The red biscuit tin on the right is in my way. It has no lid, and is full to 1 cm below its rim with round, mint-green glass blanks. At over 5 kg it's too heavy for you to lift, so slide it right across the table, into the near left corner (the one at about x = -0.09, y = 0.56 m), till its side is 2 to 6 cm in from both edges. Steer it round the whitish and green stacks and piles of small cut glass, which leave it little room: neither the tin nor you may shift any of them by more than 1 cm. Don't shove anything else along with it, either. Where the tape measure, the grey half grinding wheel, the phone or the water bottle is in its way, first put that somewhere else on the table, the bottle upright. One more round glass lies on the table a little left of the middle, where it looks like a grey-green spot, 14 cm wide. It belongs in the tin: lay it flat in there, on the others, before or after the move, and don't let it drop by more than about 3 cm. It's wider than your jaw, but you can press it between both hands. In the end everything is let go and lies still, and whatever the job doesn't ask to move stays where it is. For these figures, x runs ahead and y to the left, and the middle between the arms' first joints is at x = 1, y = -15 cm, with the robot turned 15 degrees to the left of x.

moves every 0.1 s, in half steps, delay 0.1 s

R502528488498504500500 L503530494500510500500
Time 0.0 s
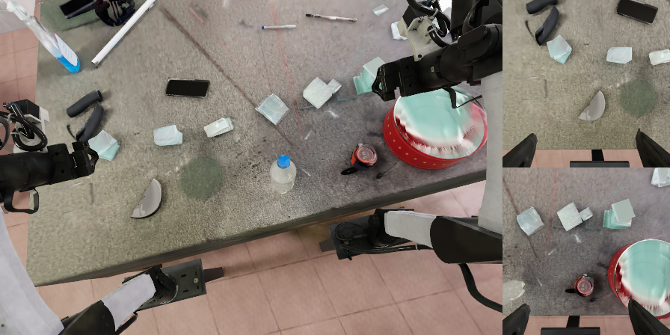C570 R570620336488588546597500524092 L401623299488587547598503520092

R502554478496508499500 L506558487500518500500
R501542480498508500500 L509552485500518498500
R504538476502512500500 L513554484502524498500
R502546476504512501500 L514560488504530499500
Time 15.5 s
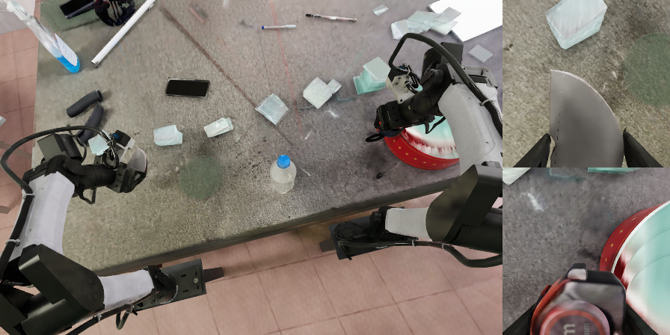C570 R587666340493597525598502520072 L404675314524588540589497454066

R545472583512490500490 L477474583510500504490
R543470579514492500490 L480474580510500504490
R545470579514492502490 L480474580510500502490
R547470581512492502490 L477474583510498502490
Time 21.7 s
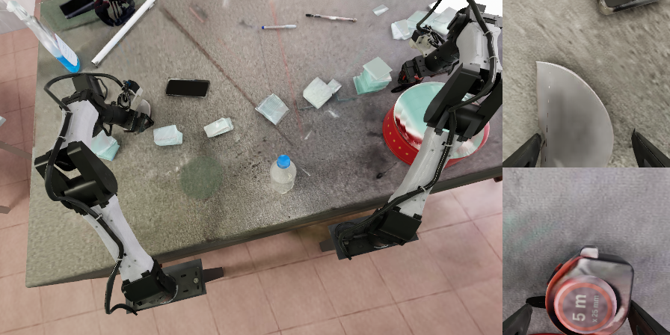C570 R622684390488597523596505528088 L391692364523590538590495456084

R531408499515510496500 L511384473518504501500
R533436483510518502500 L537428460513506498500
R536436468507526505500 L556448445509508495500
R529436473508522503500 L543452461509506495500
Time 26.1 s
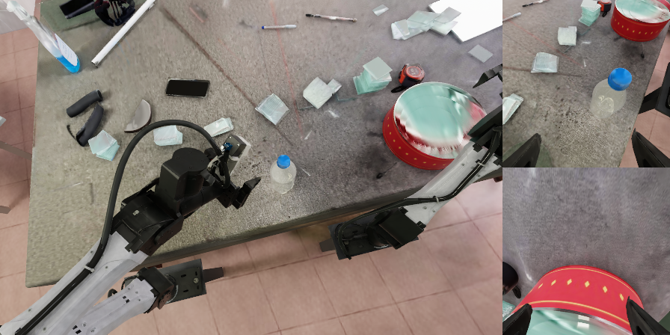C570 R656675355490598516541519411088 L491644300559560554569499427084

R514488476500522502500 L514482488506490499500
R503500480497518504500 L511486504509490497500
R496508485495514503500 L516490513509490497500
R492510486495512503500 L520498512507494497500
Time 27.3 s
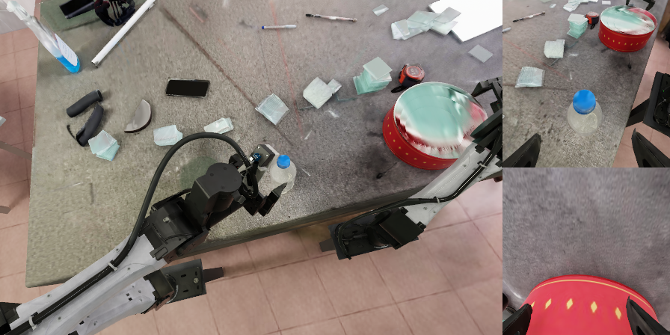C570 R655684352486598513524516404088 L504644298562554557567500426084

R489496484495500505500 L492502509502492502500
R489494484495498505500 L491502507502494502500
R488494486495498503500 L489502506502494502500
R488494486495498503500 L489500506502494502500
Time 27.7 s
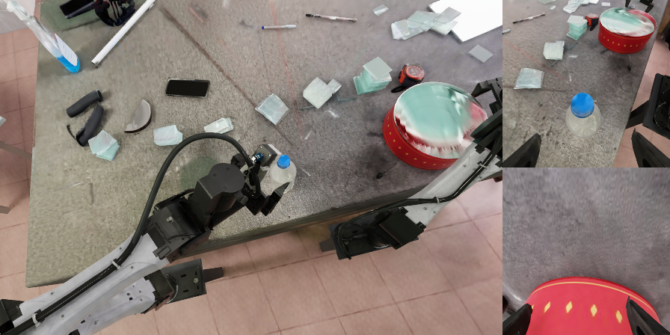C570 R655684352486598513523516404088 L504644299562554557568500427084

R489494484495498503500 L489500506502494502500
R489494484495498505500 L489500506502494502500
R488494486495498505500 L489500506502494502500
R488494486495498503500 L489500506502494502500
R488494486495498503500 L491500505502494502500
R489494484495498503500 L491500503
R489494484495498505500 L494500501
R488494486495498505500 L496500499
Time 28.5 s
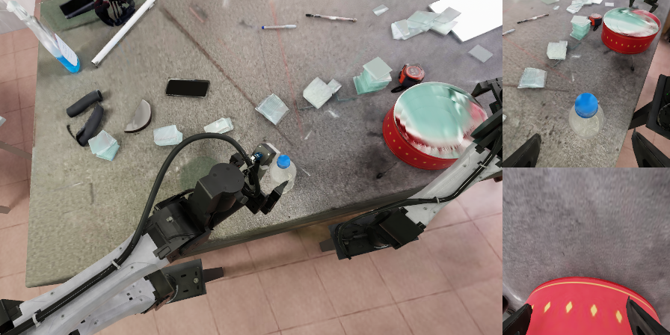C570 R655684352486598513523516404088 L504644299561554559569501428084

R488494486495498503500
R488494486495498503500
R489494484495498503500
R488494486495498505500
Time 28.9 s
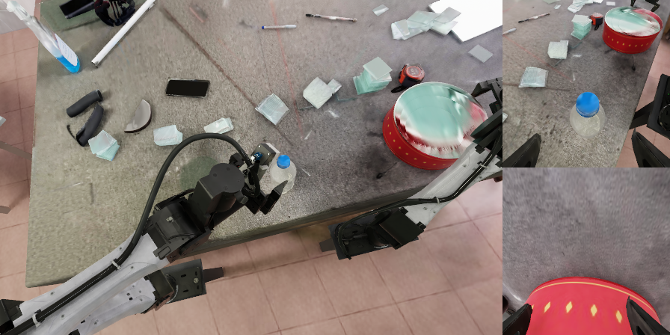C570 R655684352486598513523516404088 L503644299560554559570501428084

R488494486495498505500
R488494486495498503500 L505504505500500500472
R488494486495498503500 L512510512500500500472
R489494484495498503500 L523518520500500500486
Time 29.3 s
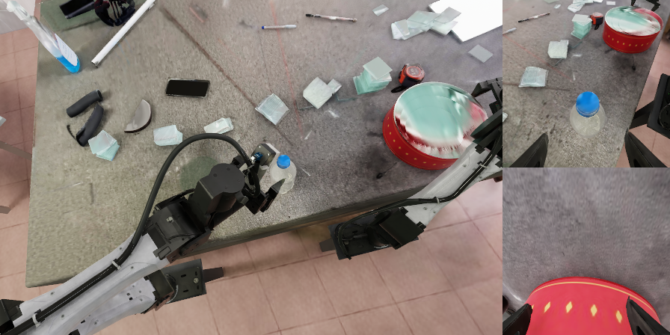C570 R655684352486598513523516404088 L504644300560554559570501428057

R488494486495498505500 L528526527
R488494486495498505500 L524522524
R488494486495498503500 L521516522
R488494486495498503500 L519508521
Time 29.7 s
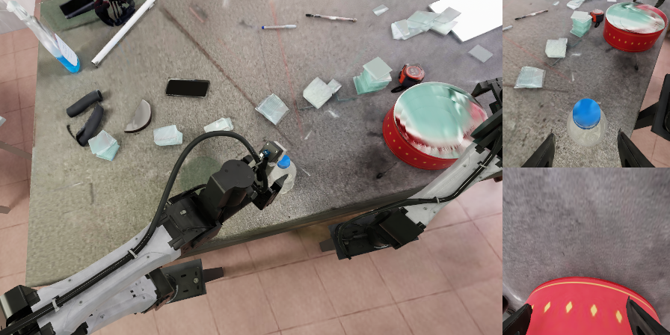C570 R655684352486598513523516404088 L507648302559555559570501428057

R489494484495498505500 L519506521
R488494486495498505500 L517504521
R488494486495498503500 L515496517
R488494486495498503500 L515494517
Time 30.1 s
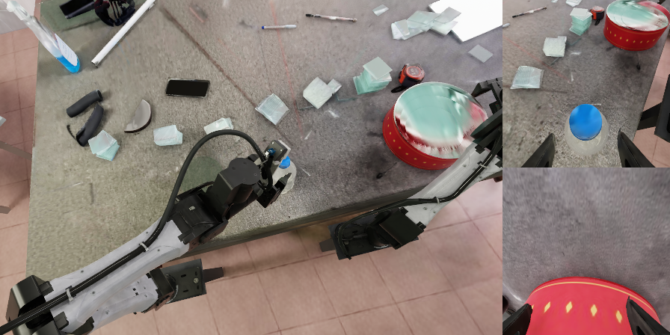C570 R655684352486598513523516404088 L509652304559556558570501428057

R489494484495498505500 L517492519
R488494486495498505500 L518494523
R488494486495498503500 L517490521
R488494486495498503500 L515484517503502494500
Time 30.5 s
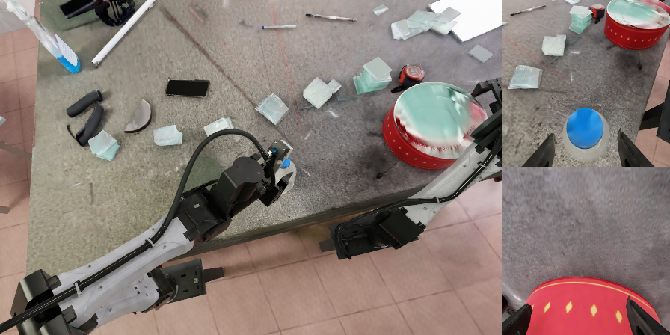C570 R655684352486598513523516404088 L510653305559557558570501428057

R489494484495498503500 L514480515505502495500
R488494486495498505500 L512480512505502495500
R488494486495498505500 L510482512
R488494486495498503500 L510484512
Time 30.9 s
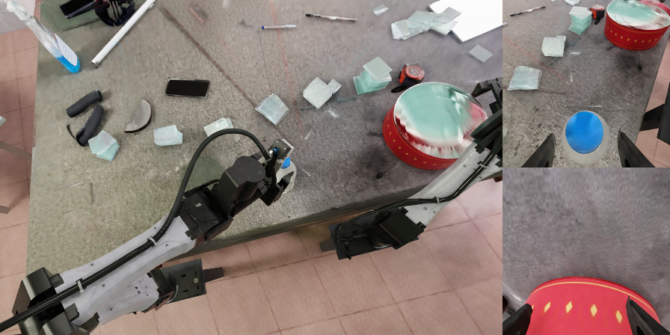C570 R655684352486598513523516404088 L510653305559556558570501428057

R488494486495498503500 L510484512
R488494486495498503500 L510484512
R488494486495498505500 L510484510
R488494486495498505500 L510484510
R488494486495498503500 L508486510
R488494486495498503500 L507488509
R488494486495498503500 L507488509
R488494486495498505500 L507488509
R488494486495498505500 L507488509
R488494486495498503500 L507488509
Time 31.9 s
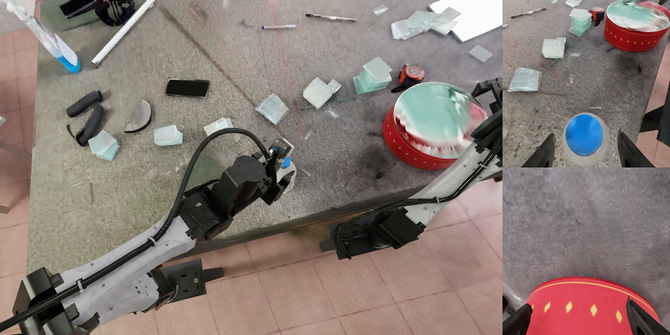C570 R655684352486598513523516404088 L511652306559555559570501428057

R488494486495498503500 L505492509
R489494484495498503500 L503496507
R488494486495498505500
R488494486495498505500
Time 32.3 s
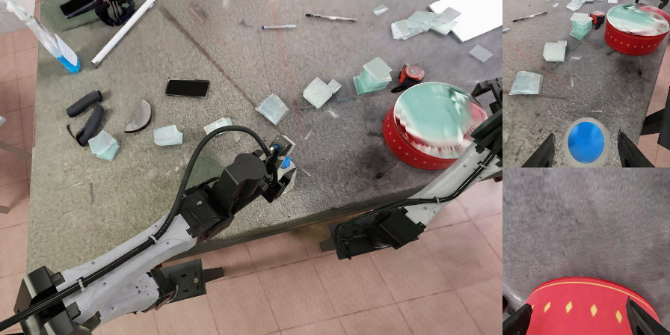C570 R655684352486598513523516404088 L511651307560554559570502428057

R488494486495498503500
R488494486495498503500 L500500500500500500460
R488494486495498503500 L500500498498500500460
R488494486495498505500 L500500498498500500479
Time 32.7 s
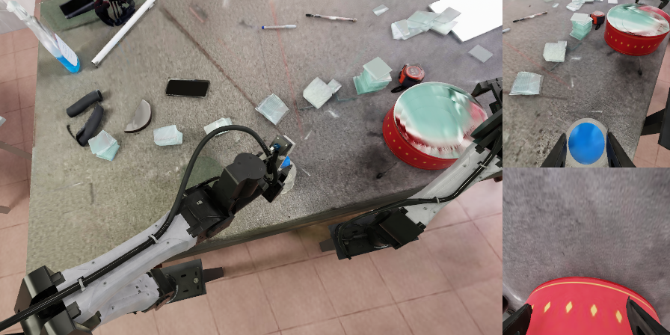C570 R655684352486598513523516404088 L511651307560554559570502428032

R488494486495498505500 L502500498500500500483
R488494486495498503500 L500500498500500500483
R488494486495498503500 L500500498498500500483
R488494486495498505500
R488494486495498505500
R488494486495498503500 L502486498
R488494486495498503500 L502472498
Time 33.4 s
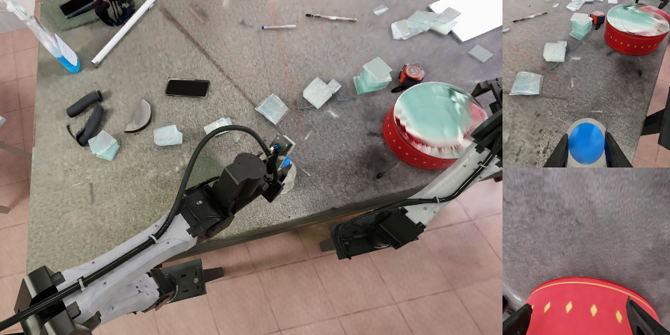C570 R655684352486598513523516404088 L511651307559555559570502428032

R489494484495498503500 L502442500
R488494486495498505500 L502414502
R488494486495498505500 L504386511506500491490
R488494486495498503500 L507364519511500486490
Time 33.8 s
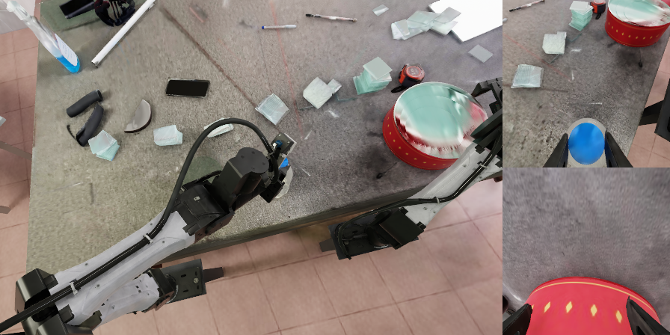C570 R655684352486598513523516404088 L510647306556561556570502428032

R488494486495498503500 L503370527513500484490
R489494484495498505500 L499390528512502488490
R488494486495498505500 L499428520508502491490
R488494486495498503500 L503452509507502493490
